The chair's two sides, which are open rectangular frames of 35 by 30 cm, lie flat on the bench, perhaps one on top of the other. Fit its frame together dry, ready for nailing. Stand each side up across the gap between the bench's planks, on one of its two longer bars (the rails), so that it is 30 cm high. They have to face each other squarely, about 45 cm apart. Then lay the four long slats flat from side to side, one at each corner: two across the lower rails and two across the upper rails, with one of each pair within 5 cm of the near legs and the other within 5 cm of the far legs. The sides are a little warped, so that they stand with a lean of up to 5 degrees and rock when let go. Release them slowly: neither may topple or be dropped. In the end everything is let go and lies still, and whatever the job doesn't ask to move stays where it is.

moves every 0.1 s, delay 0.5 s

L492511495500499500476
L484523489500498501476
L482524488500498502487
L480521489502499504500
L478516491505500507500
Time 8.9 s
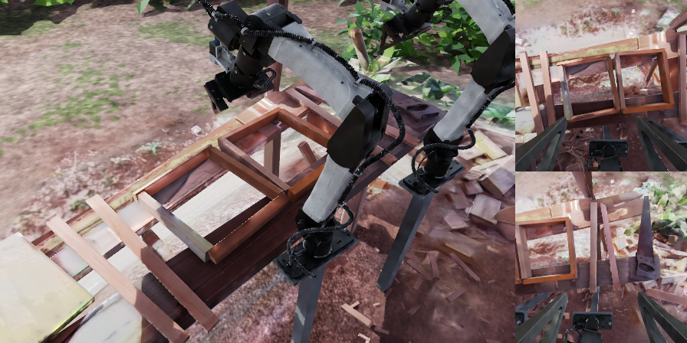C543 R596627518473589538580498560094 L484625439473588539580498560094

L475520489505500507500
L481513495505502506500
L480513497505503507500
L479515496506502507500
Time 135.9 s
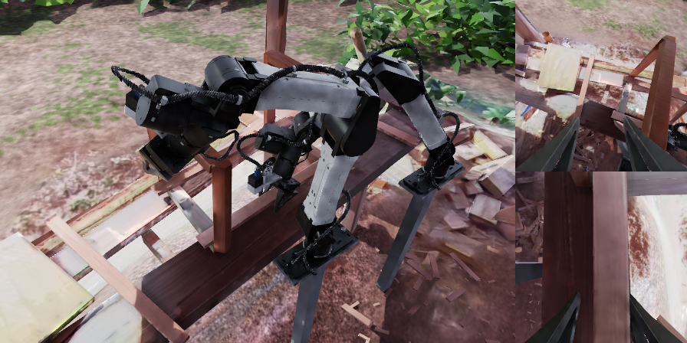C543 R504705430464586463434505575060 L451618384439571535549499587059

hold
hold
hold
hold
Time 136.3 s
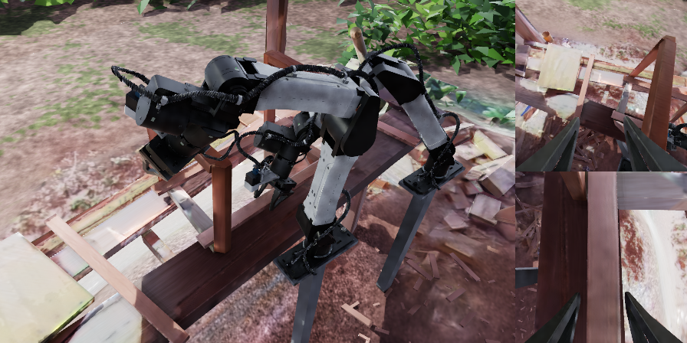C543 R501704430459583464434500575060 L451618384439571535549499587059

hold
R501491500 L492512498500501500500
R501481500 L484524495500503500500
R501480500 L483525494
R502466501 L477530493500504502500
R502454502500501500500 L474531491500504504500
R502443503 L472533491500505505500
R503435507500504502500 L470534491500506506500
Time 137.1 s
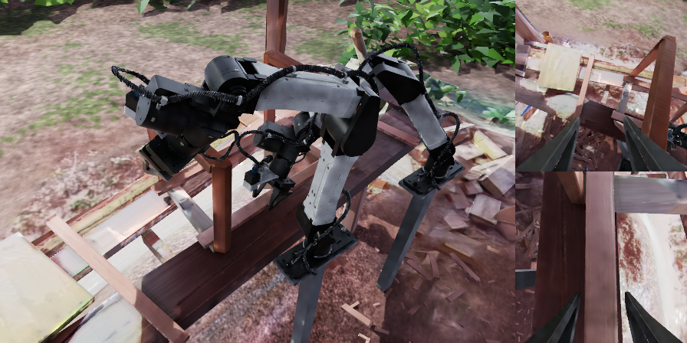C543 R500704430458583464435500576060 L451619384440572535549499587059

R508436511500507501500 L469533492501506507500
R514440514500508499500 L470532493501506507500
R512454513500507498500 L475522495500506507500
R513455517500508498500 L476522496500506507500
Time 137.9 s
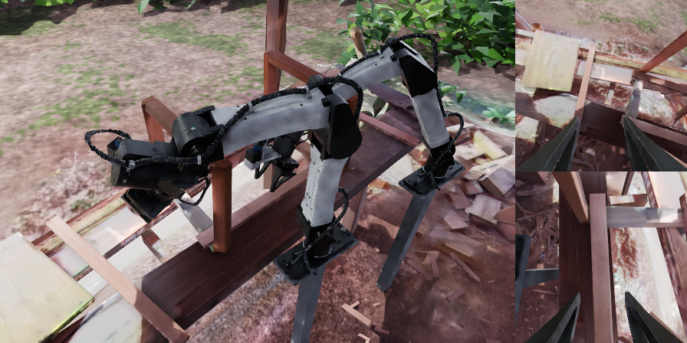C543 R501686431457583466437500578060 L440641379444574538551495586059

R520453520500511499500 L478526495501506507500
R524452524500513498500 L476533495502506507500
R519457520500511500500 L481529497502505505500
R521456520501512500500 L482529497501505505500
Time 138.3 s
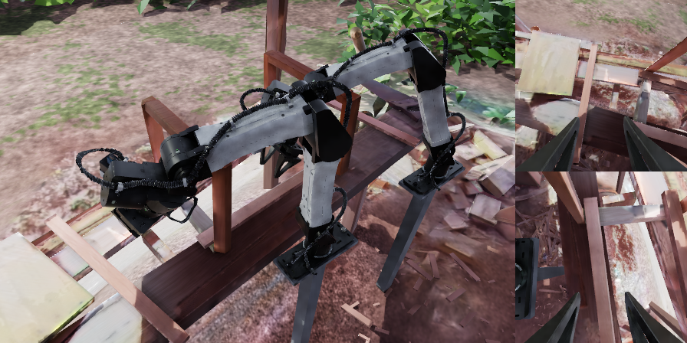C543 R505677436457585469444501583060 L435649378444573539554496584059

R523456521501512499500 L481527497501506507500
R526453524501514499500 L478533496501506507500
R522459521501511500500 L483529497502505505500
R525459522501512500500 L485528498502505505500
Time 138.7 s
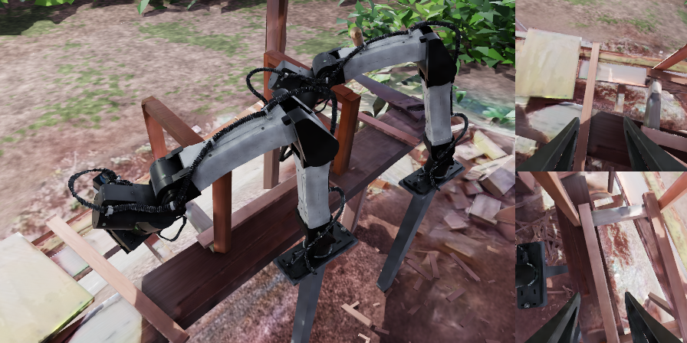C543 R508664441454585475453501588060 L429660375444572541556496583059

R528459522501513499500 L485525498501505506500
R531456525500515499500 L483529497501505506500
R527462521501512500500 L487526498502505505500
R529462522501512500500 L489525499502505505500
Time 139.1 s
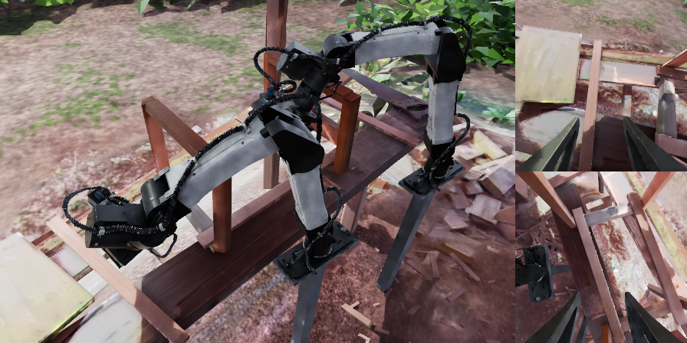C543 R513655446452586480463501593060 L423669374444571542558497581059

R532464523501513500500 L488522499502505505500
R535462527501515499500 L487524499502505506500
R531466522501513500500 L490521500502504504500
R533467523501513500500 L492511500501504505500
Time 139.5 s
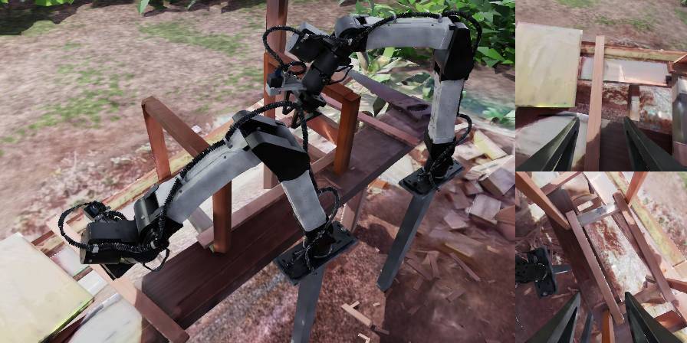C543 R517647451451586485472501596060 L420675372443570543559498580059

R537470524500514500500 L494501501501503505500
R541470529500516499500 L495499501501503505500
R535473523501512500500 L496499501501503504500
R536475523501512500500 L497500502501503504500
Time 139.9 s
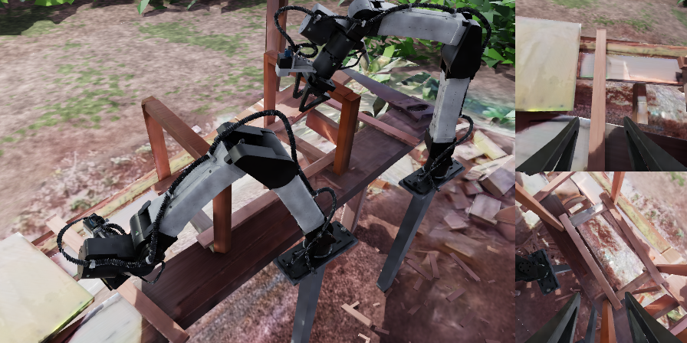C543 R523637459450586492485500599060 L416684371444569545561498579059

R539479524500513500500 L497501501501503503500
R544480529500516499500 L499502501501502502500
R537482522501513500500 L500502501
R538486521501512499500
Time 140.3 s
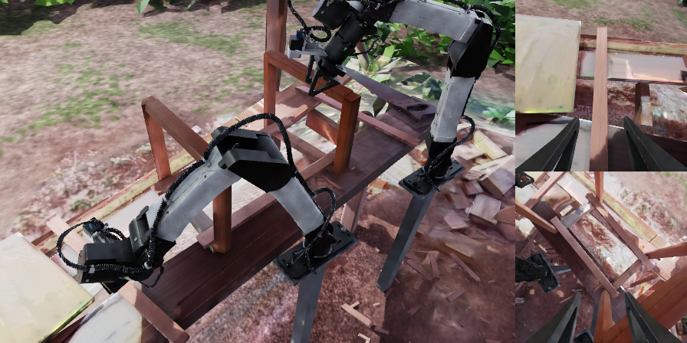C543 R531630466449586499499500600060 L416686371443569545561498579059

R540489523500513499500
R545491529500516498500
R538494521500512498500
R539498518500512497500
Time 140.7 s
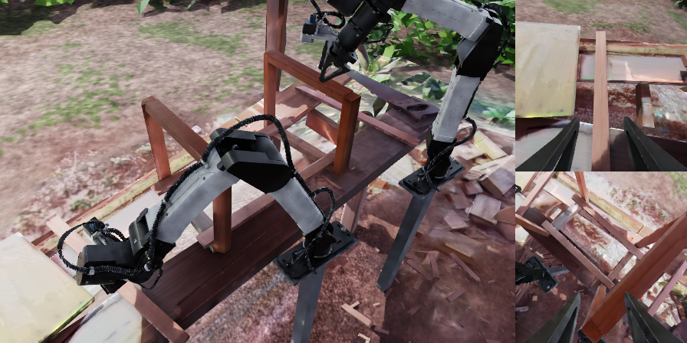C543 R538626473450586504510501600060 L415686371442567547563500578059

R540503520499513496500
R545504526499515496500
R538502518499512497500
R537502516500511497500
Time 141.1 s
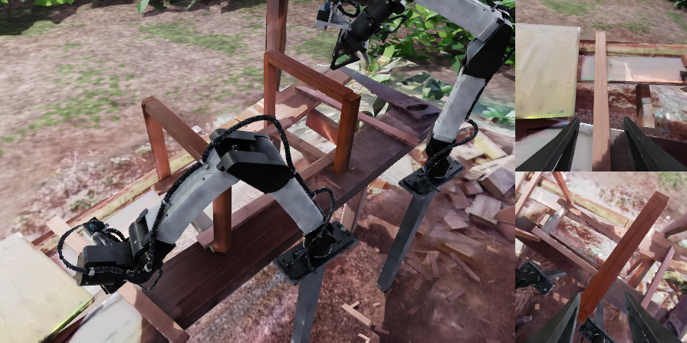C543 R548622483450586513525501597060 L415686371442566548564500577059

R539503516499512497500
R545505522499514496500
R536503515499510497500
R535504512500509497500
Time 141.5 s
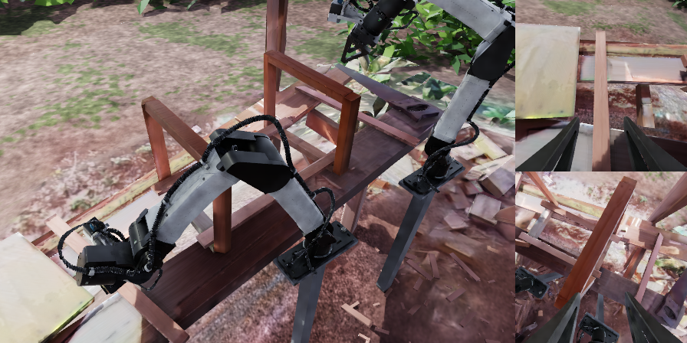C543 R557622492453586519539501592060 L415686371442566548564500577059

R537505513500510497500
R543506518500513497500
R533503512500509498500
R531503511500507498500
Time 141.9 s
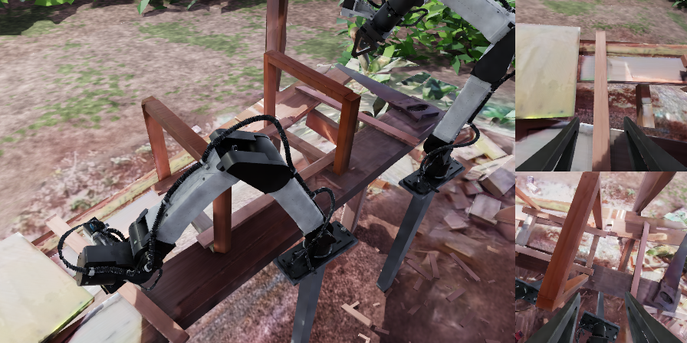C543 R567623500458587526553501585060 L415686371442566548564500577059

R530504510500507498500
R532505512500508498500
R526503507500506499500
R521501504500504499500
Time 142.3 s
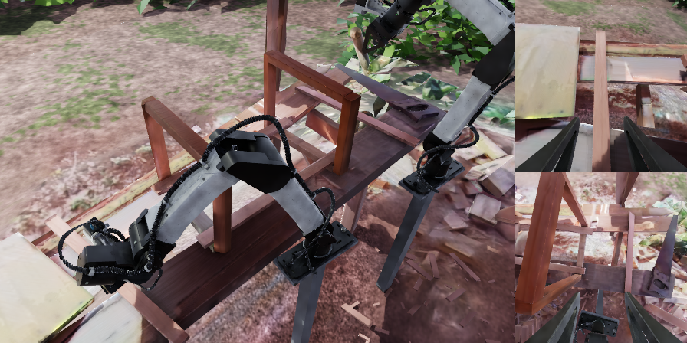C543 R576624507463588531564500577060 L415686371442566548564500577059

R517500502501503500500
R515500501500502500500
R512501500500501500500
R510500500501501500500
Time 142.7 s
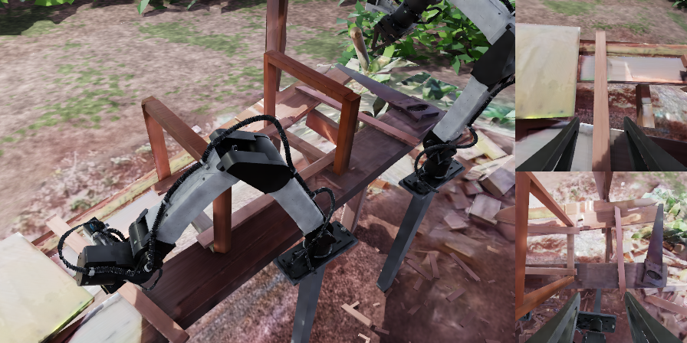C543 R586626514470589535574499567060 L415686371442566548564500577059

R509500499
R509500500500501501500
R509500501
R507499499501500501500
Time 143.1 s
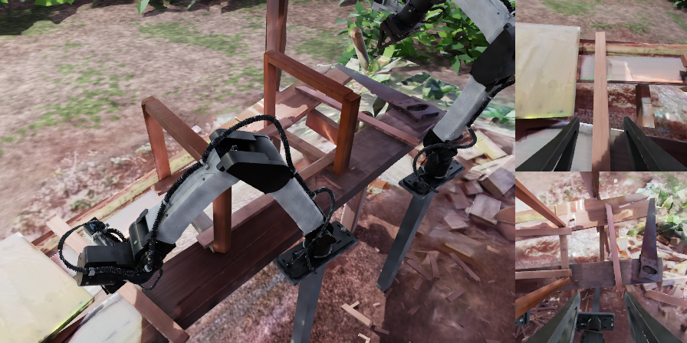C543 R591626517473589537579498562060 L415686371442566548564500577059

R503499498
R501499496
R500499496
R500499496
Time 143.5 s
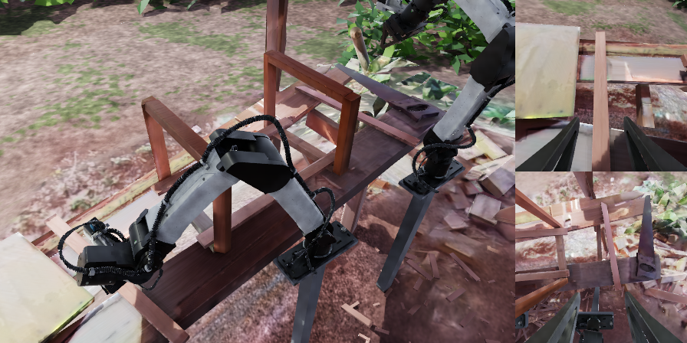C543 R594627519475589538581498559060 L415686371442566548564500577059

R500499496
R500498496
R500497497
R500498498
hold
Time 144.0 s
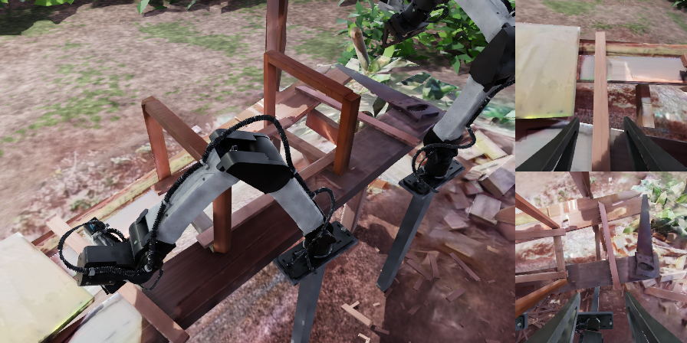C543 R595627519476589538581498558060 L415686371442566548564500577059

hold
hold
hold
hold
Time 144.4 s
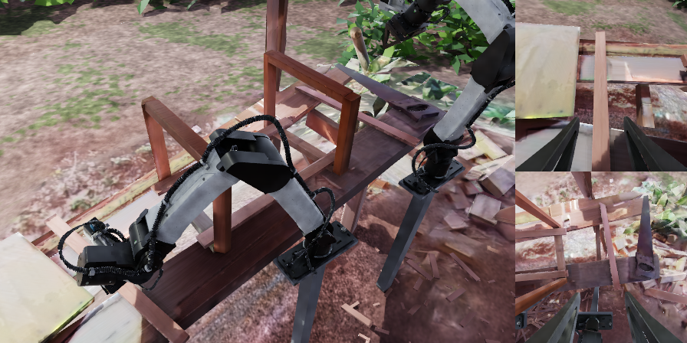C543 R595627518474589538580498559060 L415686371442566548564500577059

L491509506496500495500
L483519512492500490500
L475528516489499487500
L475532517489498486500
L484528508491497487500
L490526500493495490500
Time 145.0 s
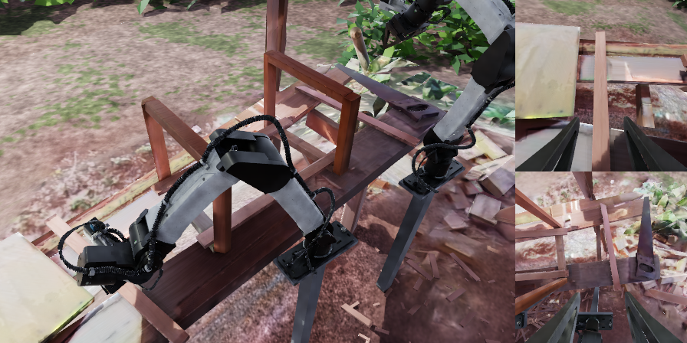C543 R595627518474589538580498560060 L415686371442567548564500577059

L493523495495495493500
L493522495496496494500
L492519497497497496500
L492515498498498498500
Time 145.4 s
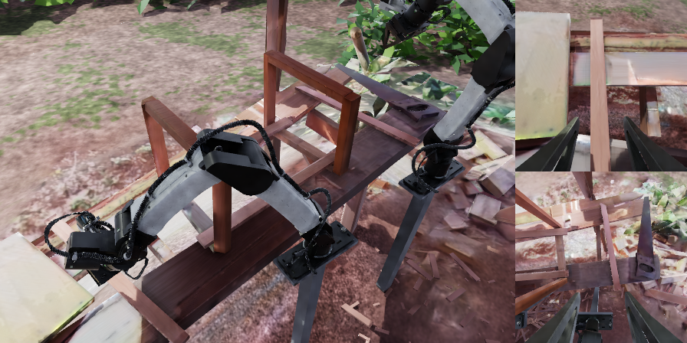C543 R595627518474589538580498560060 L408693379451576543566501575059

L494512499
L493511498
L493513498
L492514498
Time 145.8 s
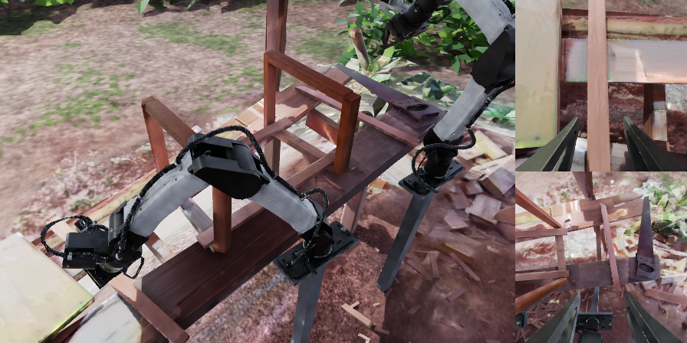C543 R595627518474589538580498560060 L407700378456581538564499577059

L492515498
L493512498
L493510498
L494508498
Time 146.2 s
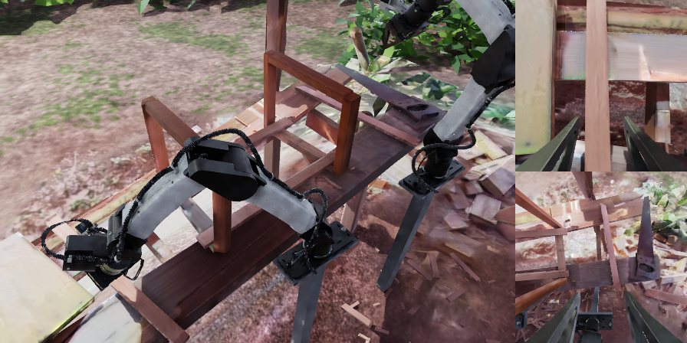C543 R595627518474589538580498560060 L407703379457582538564498577059

L494508499
L495508499
L495508499
L496507499
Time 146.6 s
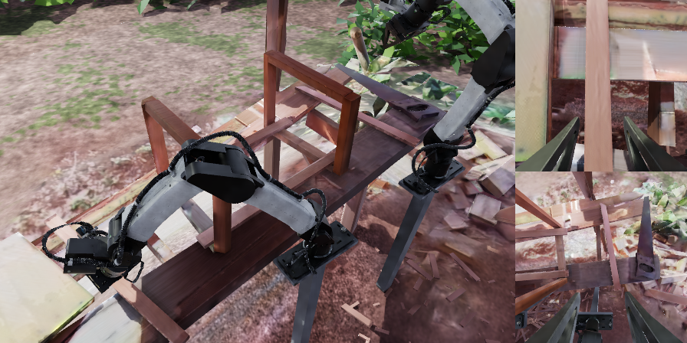C543 R595627518474589538580498560060 L407705379457582538564498577059

L497503499
L497500499
L497498499
L498498500
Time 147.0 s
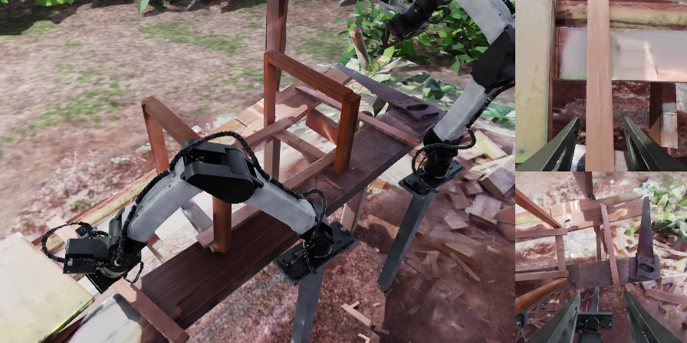C543 R595627518474589538580498560060 L406705378457582537564499577059

L499498500
L499498500
L499498500
L499498500
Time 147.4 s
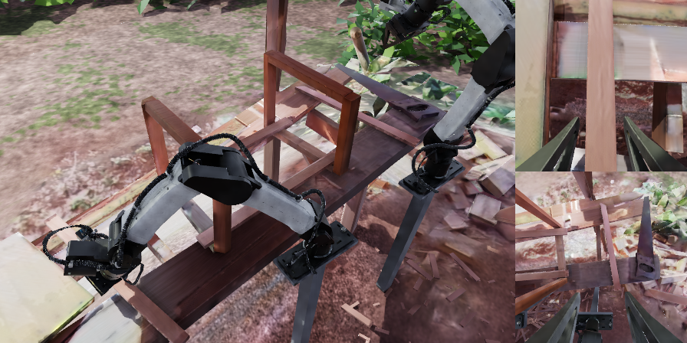C543 R595627518474589538580498560060 L406707378457582536563499578059

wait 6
L499499500499500500460
L499499500499500500460
L500499500500500500460
L500499500500500500467
L500500500500500500467
L500499500500500500467
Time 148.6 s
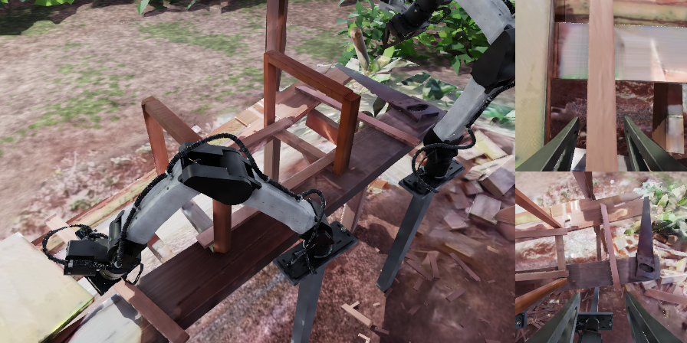C543 R595627518474589538580498560060 L406707378456582536563499578050

hold
hold
L500486500
L500473500
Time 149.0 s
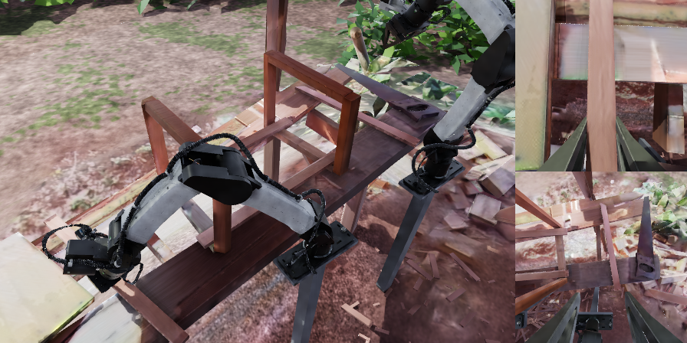C543 R595627518474589538580498560060 L406707378456582536563500578034

L502454503500502501490
L504438506501504502490
L507420512501507505490
L505429511501507506490
L508425516501510508490
L513426522502514507490
L518421529504518507490
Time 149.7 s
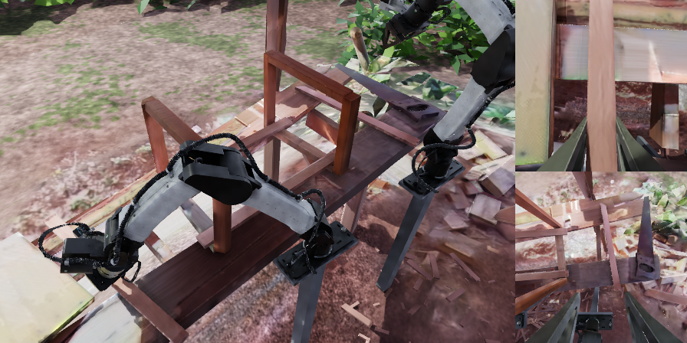C543 R595627518474589538580498560060 L406705378458583536563498578034

L515434525504515507490
L517429528505517509490
L521427531505518509490
L524421536505521510490
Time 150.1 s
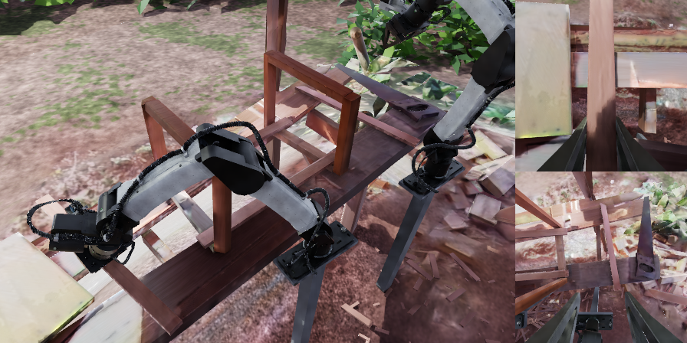C543 R595627518474589538580498560060 L406687380457583536566501575034

L521433531505517509490
L524430533505518510490
L529430535505519510490
L532425540505521512490
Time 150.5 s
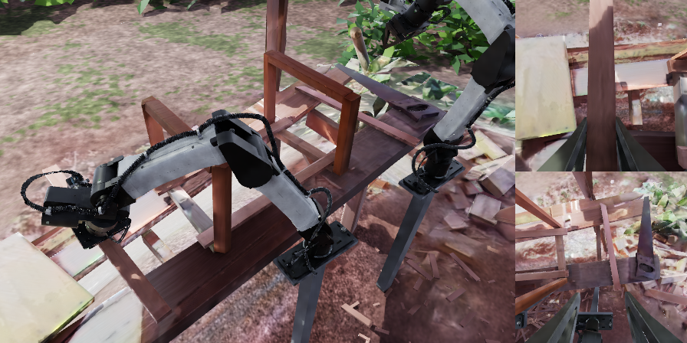C543 R595627518474589538580498560060 L408672385458581542574503567034

L529437533505517510490
L533435536505518511490
L536434537505519512490
L542433544505522513490
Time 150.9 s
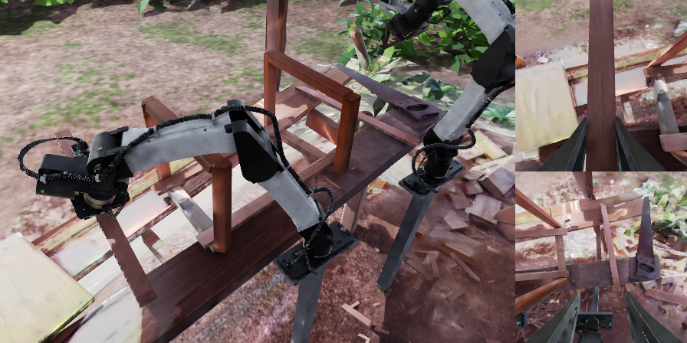C543 R595627518474589538580498560060 L410657392459578548582508557034

L537444537505518511490
L542444539505519512490
L542451536504518511490
L543454538503518511490
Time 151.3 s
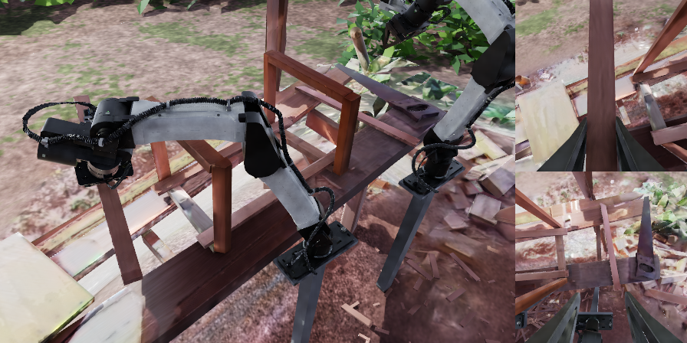C543 R595627518474589538580498560060 L415641401461574555589515543034

L544456539503519511490
L536462529504515510490
L536465528503515510490
L538468530503516510490
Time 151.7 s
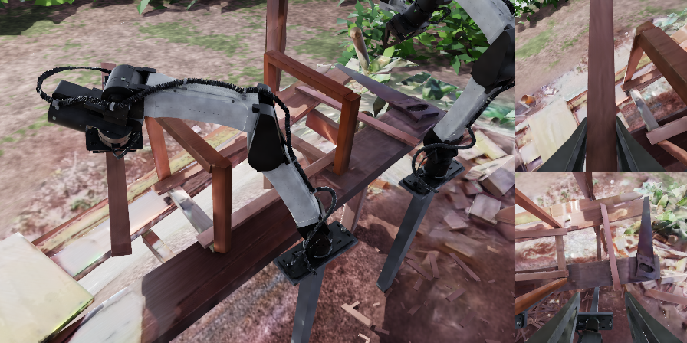C543 R595627518474589538580498560060 L422629412465570562593522528034

L542468534502517510490
L537471528503515509490
L538472527502515509490
L539475527502515509490
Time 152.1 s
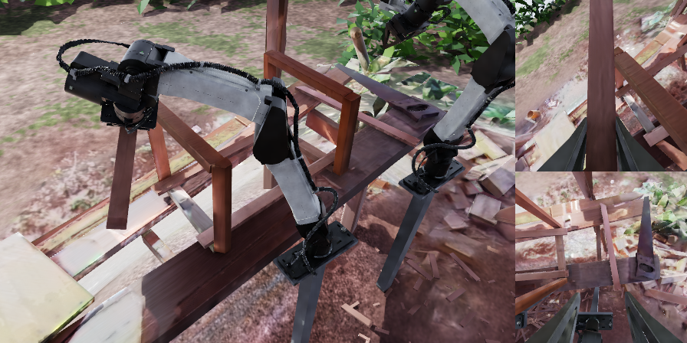C543 R595627518474589538580498560060 L430621422469569566595529514034

L542476531501517510490
L536478524502514509490
L537482522501514508490
L537487522500514507490
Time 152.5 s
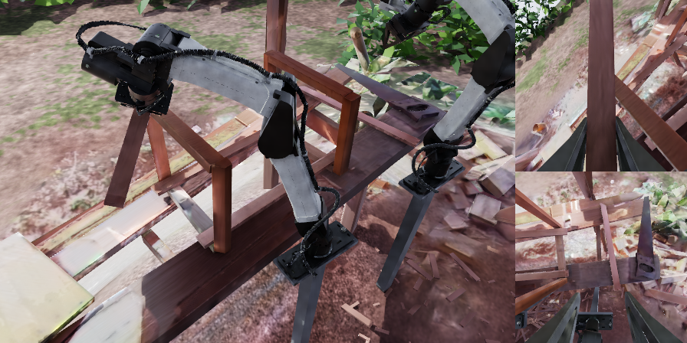C543 R595627518474589538580498560060 L437618431474568568594534502034

L540490527499516507490
L543491532499518507490
L543491530498518508490
L540492525498516508490
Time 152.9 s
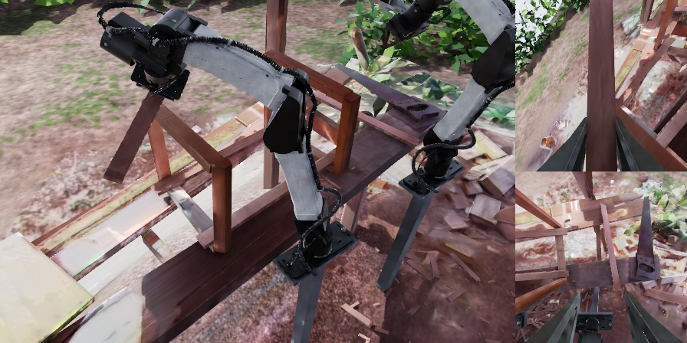C543 R595627518474589538580498560060 L445613441479567572591540489034

L540494524498516508490
L540495524499516508490
L536495520499515507490
L534497521499515507490
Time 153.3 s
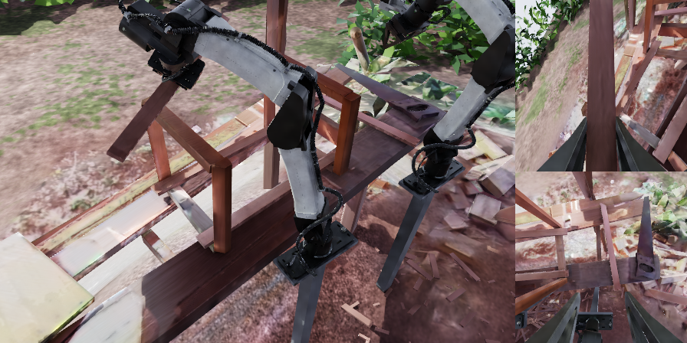C543 R595627518474589538580498560060 L455612452488567573585545473034

L532499522500516507490
L527500517500513506490
L524503517500512505490
L518506515500511504490
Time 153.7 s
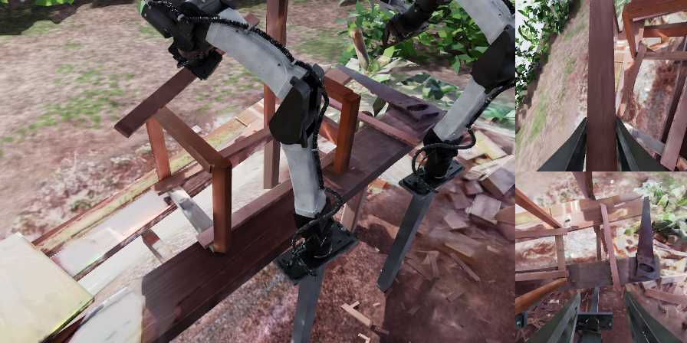C543 R595627518474589538580498560060 L464613461496569573579547460034

L516507514500510504490
L512506513501509504490
L508508512501507503490
L505507510501506503490
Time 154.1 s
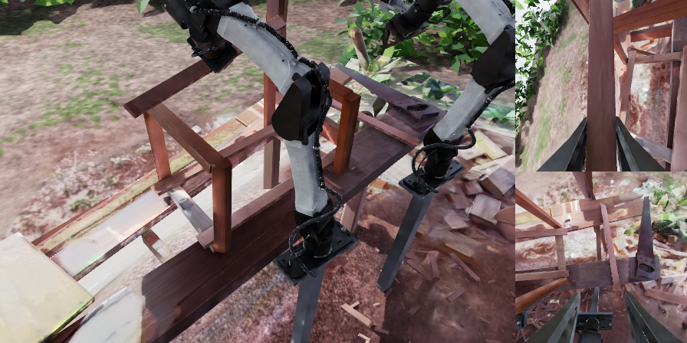C543 R595627518474589538580498560060 L476614471506570571568549446034

L504507510501506503490
L504507509501506503490
L503508510501506502490
L503509509501505502490
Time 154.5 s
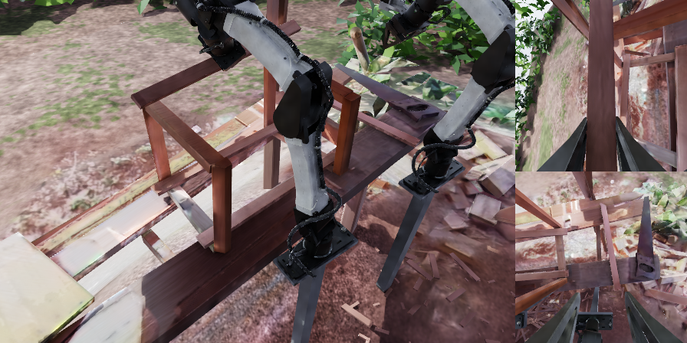C543 R595627518474589538580498560060 L481615474510571569563549440034

L503509510501505502490
L502507508501504502490
L500503505502504502490
L498503504502503502490
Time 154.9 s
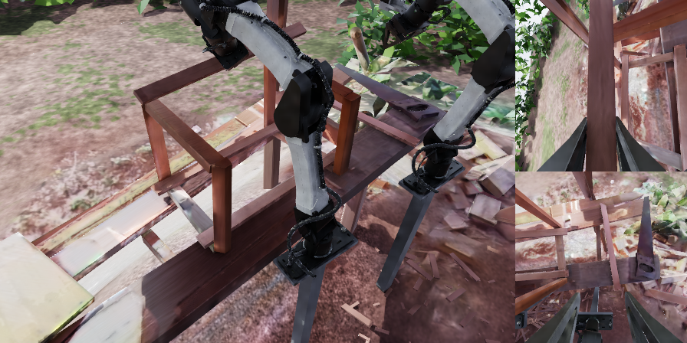C543 R595627518474589538580498560060 L483616477512572569559550437034

L498503503502502502490
L498502503502502501490
L498502503
L499500502
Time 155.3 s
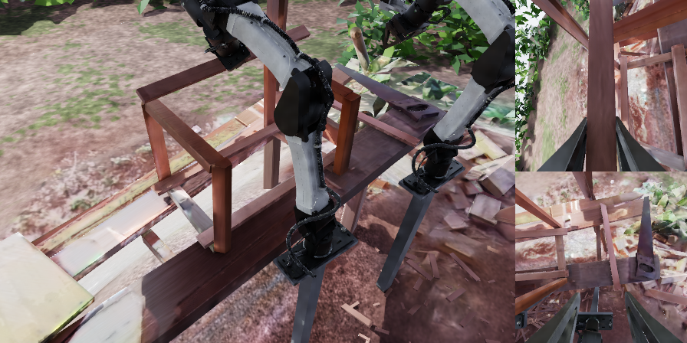C543 R595627518474589538580498560060 L485618478514572568558550435034

hold
hold
L502498501
L502498500
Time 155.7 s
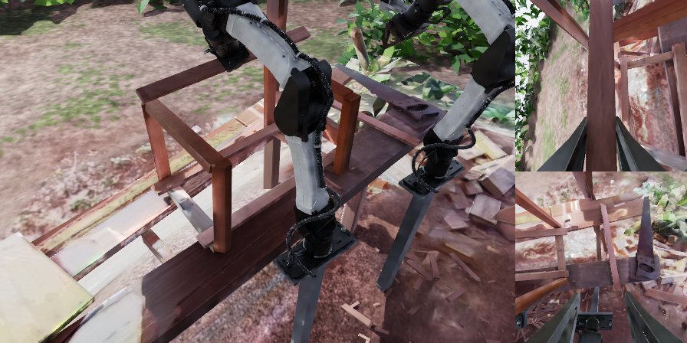C543 R595627518474589538580498560060 L485619479514572568557550435034

L502498500
L502498500
L502498500
L502498500
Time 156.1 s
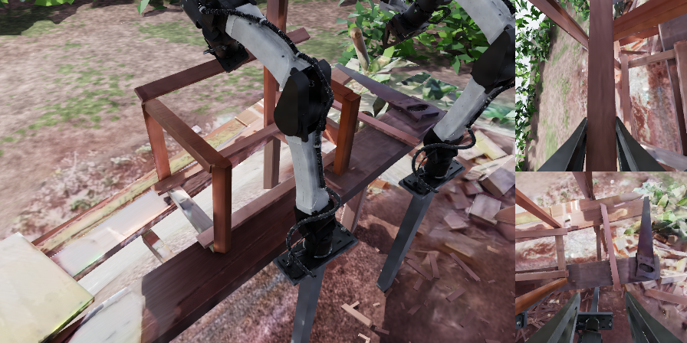C543 R595627518474589538580498560060 L484619479514572568555551434034

L501499499
L501499499
hold
L494508504
L489516510
